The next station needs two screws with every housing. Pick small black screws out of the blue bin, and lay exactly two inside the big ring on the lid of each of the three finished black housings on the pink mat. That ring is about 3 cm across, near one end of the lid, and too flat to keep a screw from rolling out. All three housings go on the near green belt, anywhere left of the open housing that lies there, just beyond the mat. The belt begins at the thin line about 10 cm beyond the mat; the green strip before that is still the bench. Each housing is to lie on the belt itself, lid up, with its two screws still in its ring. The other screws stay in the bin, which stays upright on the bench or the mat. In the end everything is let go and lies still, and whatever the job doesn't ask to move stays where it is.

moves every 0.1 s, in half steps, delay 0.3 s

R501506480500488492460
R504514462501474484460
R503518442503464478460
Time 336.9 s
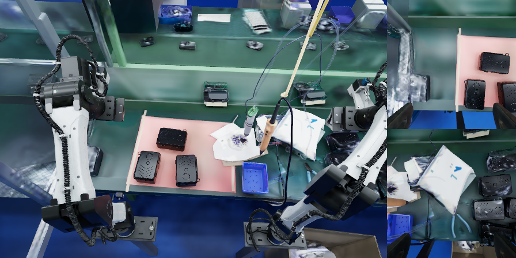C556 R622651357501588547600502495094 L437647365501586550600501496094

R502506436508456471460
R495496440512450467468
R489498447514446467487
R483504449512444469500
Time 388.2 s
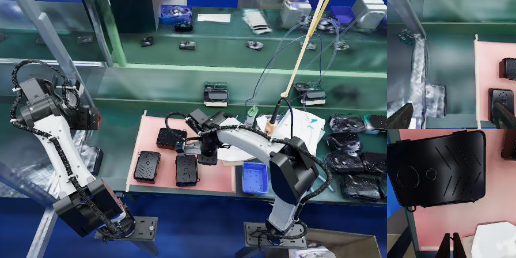C556 R513702349487599501507500600005 L416658367504580560600499495094

R406478503497502518500
R390478508497502518500
R410480501497502516500
R410480499495502516500
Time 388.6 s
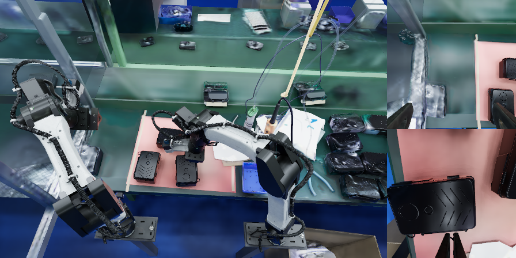C556 R501702352484599501506500600005 L416658367504580560600499494094

R408480501495502516500
R394480506497500518500
R416484495495500514500
R425486490493500512500
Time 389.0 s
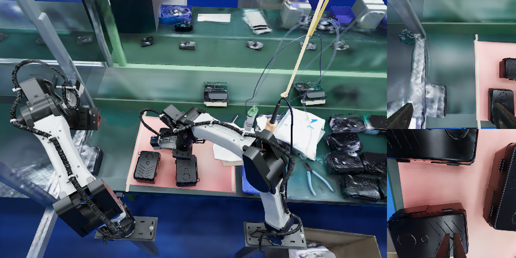C556 R489702355479598503506499600005 L416658367504580560600499495094

R433484492493500510500
R434484494493500510500
R443488485492500508500
R453490481490500507500
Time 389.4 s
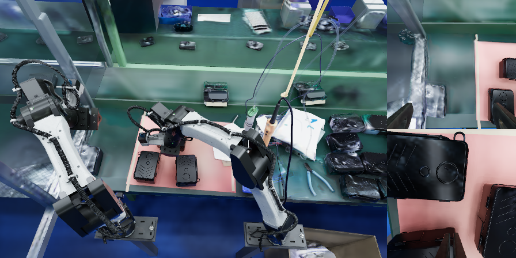C556 R477702359474596504506497600005 L416658367504580560600499494094

R459488478490500507500
R461486480490500507500
R465486478492500506500
R469486476492500506500
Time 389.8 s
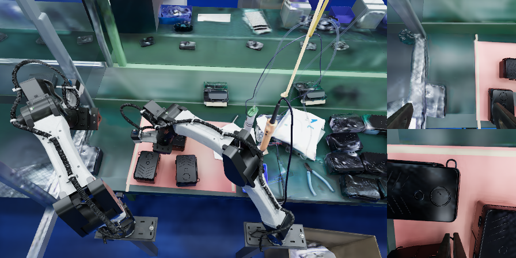C556 R471702361471596505505497600005 L416658367504580560600499494094

R469488476490500507500
R467488480492500506500
R467488480492500506500
R473488475492500504500
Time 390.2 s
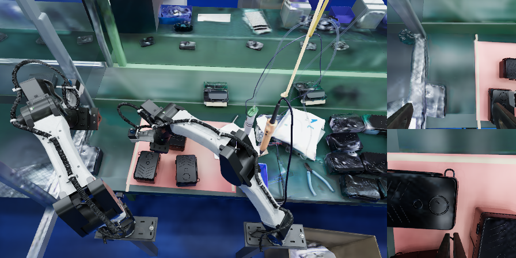C556 R468702362470595505506497600005 L416658367504580560600499494094

R476486473492498504500
R481486475492498504500
R483488475492500504500
R481488475492500504500
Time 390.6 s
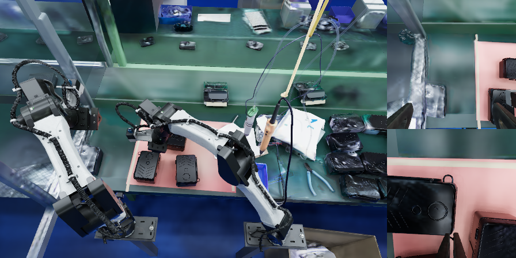C556 R466703362469595505506497600005 L416658367504580560600499494094

R481488475492500504500
R483490479492498504500
R491494484494500502500
R498498494
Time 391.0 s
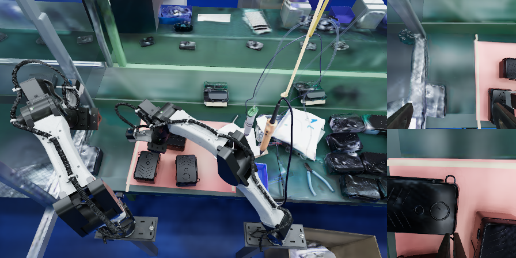C556 R466702361469595504506498600005 L416658367504580560600499494094

hold
hold
hold
hold
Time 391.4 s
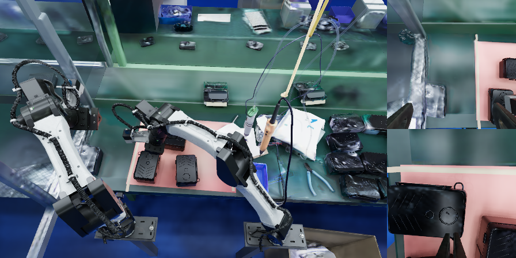C556 R464701359468595501505501600005 L416658367504580560600499495094

hold
R494508500
R492516498
R488520497
R486524495
R484524495
R486520499
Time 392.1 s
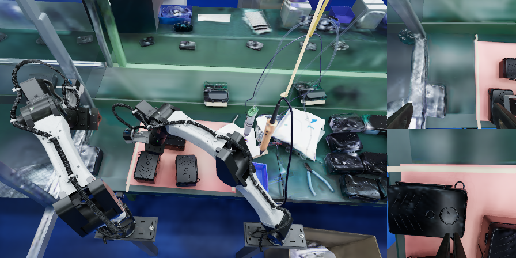C556 R464702359468595500506502600005 L416658367504580560600499495094

R490522501
R494528502
R494530502
R494524502
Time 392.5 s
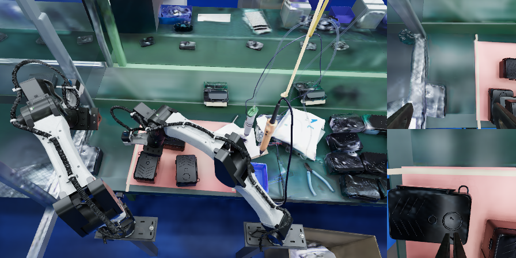C556 R462703358468595500506502600005 L416658367504580560600499495094

R494518502
R496516502
R496516500
R496508500
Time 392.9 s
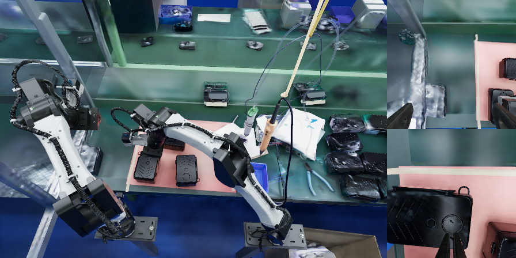C556 R462705358468595500506502600005 L416658367504580560600499495094

R494502502
R498498504
R502500504
R504500504
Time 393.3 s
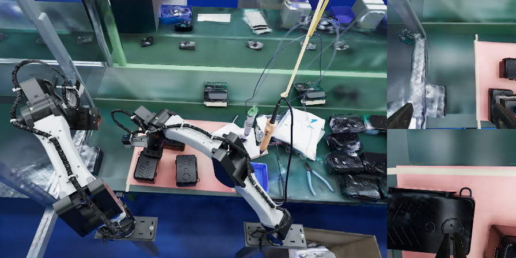C556 R462707357469595500506502600005 L416658367504580560600499495094

R504500502
R502496504
R502496504
R502496502
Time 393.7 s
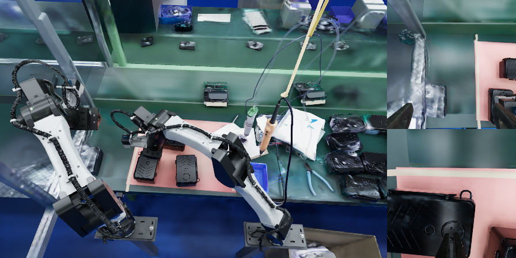C556 R461707357468595500505502600005 L416658367504580560600499495094

R502496502
R502496502
R502496502
R502496500
R502494500500500502514
R500492500500500502508
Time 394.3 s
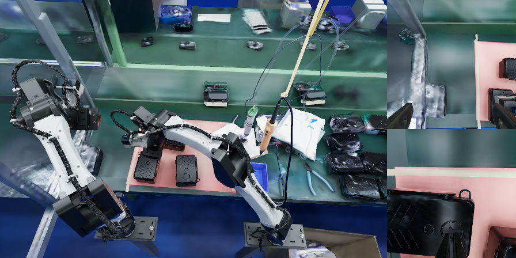C556 R462707358468595501506501600005 L416658367504580560600499495094

R500468502504500506500
R498444502507500510500
R498422502509500514500
R498400502513500517500
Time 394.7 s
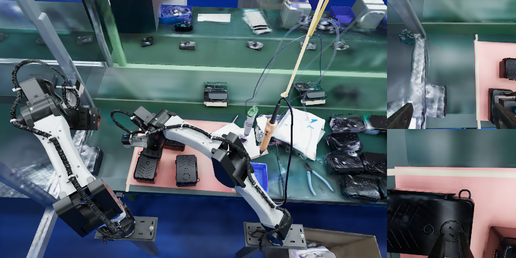C556 R462707358468595501506501600014 L416658367504580560600499495094

R522406499513498513500
R544426494510496507500
R571456488506494500500
R580476490508490498500
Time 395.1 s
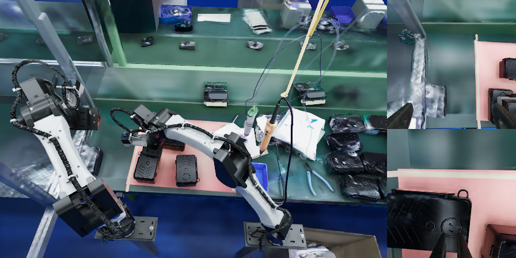C556 R462703358466594503506499600013 L416658367504580560600499495094

R574482500508492498500
R577476508510492499500
R577472508512490499500
R582474501512488497500
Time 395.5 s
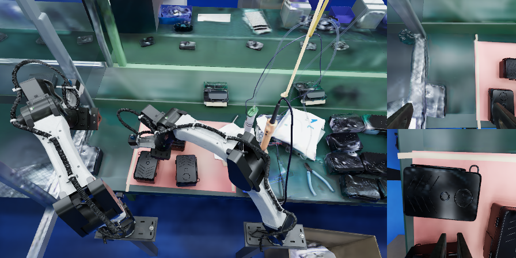C556 R472700353470595501504500600013 L416658367504580560600499495094

R586476499512488497500 L508512494
R586480499512488495500 L517524487
R588482499510488495500 L523536481502500500500
R588484499510488493500 L533542476508502502500
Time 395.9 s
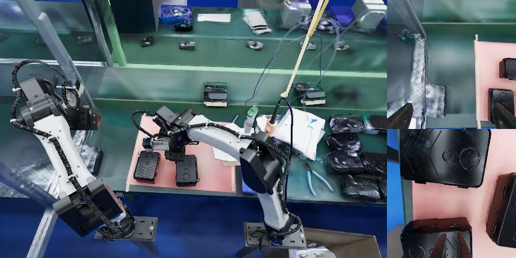C556 R485700351474597501501499600013 L416658367504580560600499495094

R592486495510486493500 L539544476512502503500
R592488493510486493500 L541546476514502503500
R592490491508486492500 L541548478514502503500
R592490493508486492500 L541550480514502501500
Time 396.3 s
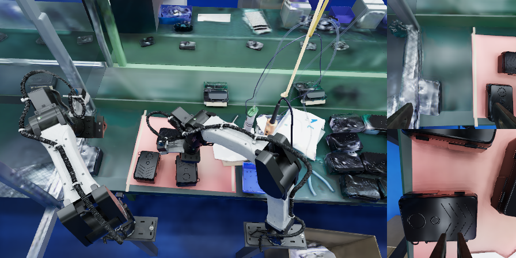C556 R499700350479598501498498600013 L420665362506581559600497494094

R594492491505486490500 L543554480514502501500
R570492492506488494500 L528534490514500501500
R570494490506488492500 L527534488514500501500
R577496484503488490500 L529538488514500503500
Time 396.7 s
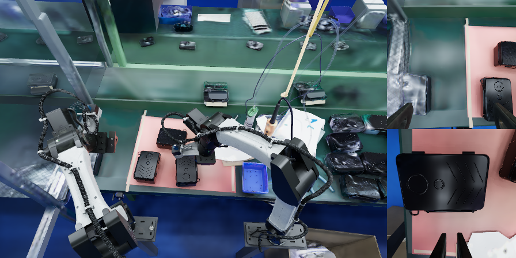C556 R512701348484599503494496600013 L428675356507579561600498492094

R593498483503488488500 L541556478512502501500
R573494486502490492500 L527538484510500501500
R575494484501490490500 L523536487510496501500
R581500477499488488500 L527540484512496503500
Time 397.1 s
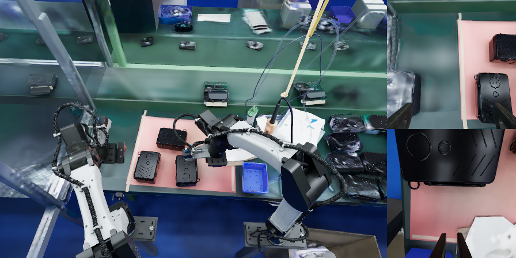C556 R522701347488599504490495599013 L434683352509576565599498489094

R599504472499488484500 L541556474510498503500
R579498476499488488500 L523538483508494504500
R579500478499488488500 L517530487506492502500
R583506477497486486500 L517530489504488502500
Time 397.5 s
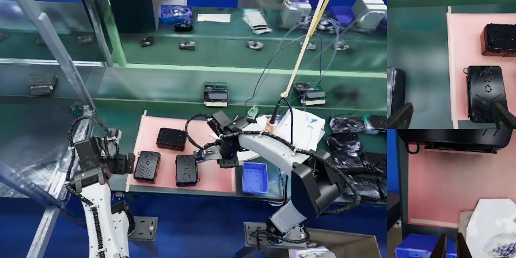C556 R533702346491599505488494599013 L441691347511573567599498486094

R597512475497488484500 L525538481504490502500
R573506476497488486500 L511526487504488502500
R563506478497486488500 L498518492502482502500
R555508481497486490500 L494520494498482502500
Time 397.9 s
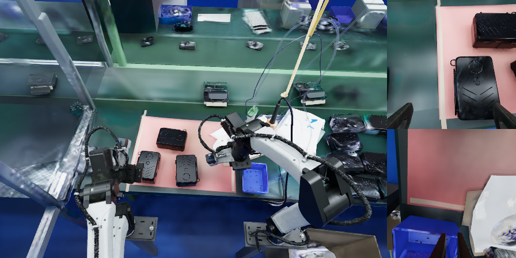C556 R544703345496600506486493599013 L448696343513572569598499483094

R559512483497490490500 L500522492498486502500
R553510485498490492500 L496518492500486502500
R541506490500490494500 L492516494500486502500
R536504492502490494500 L490516495498486502500
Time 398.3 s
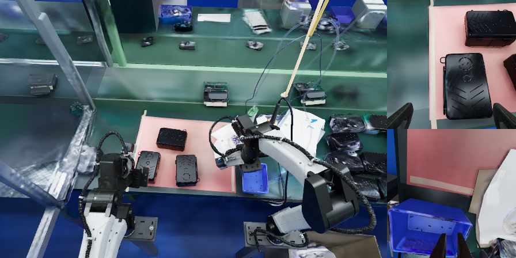C556 R553705344501600505483495598013 L452698342513570571598499483094

R530504492502492496500 L490518495498488504500
R528502494502492496500 L492516494498490504500
R522500495502494498500 L490514495498490504500
R522502495502494498500 L492516494498490504500
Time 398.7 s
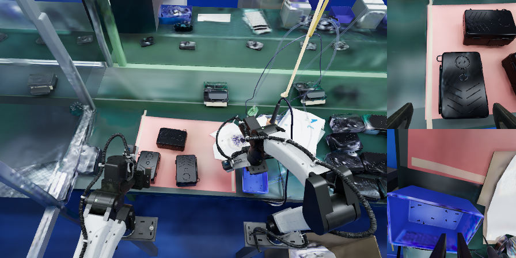C556 R559707343504600504481497598013 L454699341512569571599499484094

R522502493502494498500 L494518492498490504500
R522502493502494496500 L496518492500492504500
R516500493 L490514495500490504500
R512498493 L484512499500488504500
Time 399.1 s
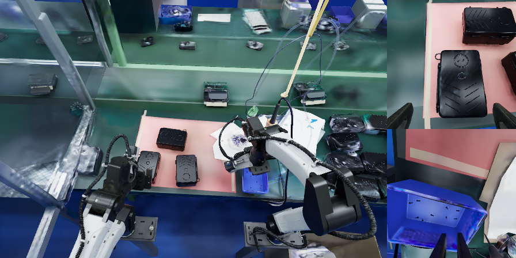C556 R561708343505600505480496598013 L455700340512569571599499485094

R510496493 L482510499498488504500
R510496491 L484510499498490504500
R510496491 L486510499498492504500
R510498493 L488508499500494504500
